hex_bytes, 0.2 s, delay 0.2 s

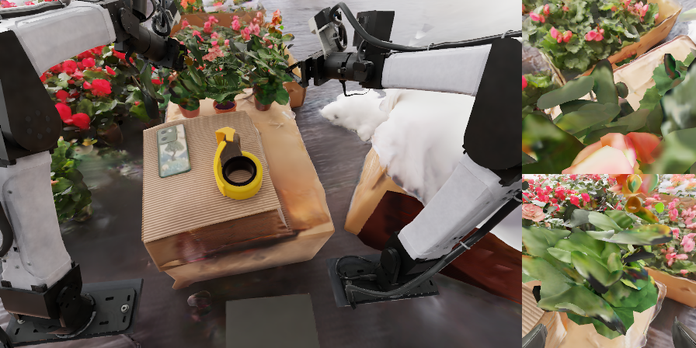R 124 334 591, -64 37 67, 73 0 69, 91. L -211 363 628, 27 69 67, 93 -2 -36, 64. Camera 790, 4 82 58, 100 -5 0

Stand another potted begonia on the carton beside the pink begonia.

80080080080080080000B7D17FA82B7EF815803581
